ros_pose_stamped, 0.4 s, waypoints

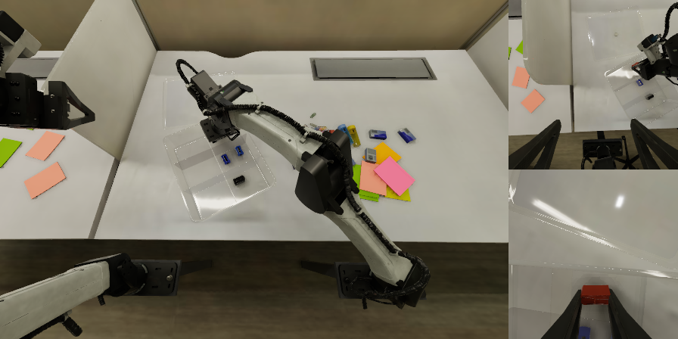R 421 132 34, 31 28 -91, 52 -85 -9, 34. L 275 348 296, 46 -2 -89, -3 -100 1, 94. Camera 57 5 554, 41 1 -91, 1 -100 -1
right_pose: {position: {x: 0.4208, y: 0.1315, z: 0.0345}, orientation: {x: -0.943, y: -0.255, z: -0.189, w: 0.097}}
right_gripper: {position: 0.0338}
left_pose: {position: {x: 0.2753, y: 0.3476, z: 0.2962}, orientation: {x: 0.972, y: -0.012, z: 0.236, w: 0.008}}
left_gripper: {position: 0.0940}

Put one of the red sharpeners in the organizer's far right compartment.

right_pose: {position: {x: 0.4231, y: 0.1392, z: 0.0272}, orientation: {x: -0.939, y: -0.264, z: -0.194, w: 0.108}}
right_gripper: {position: 0.0232}
left_pose: {position: {x: 0.2753, y: 0.3475, z: 0.2963}, orientation: {x: 0.972, y: -0.013, z: 0.236, w: 0.008}}
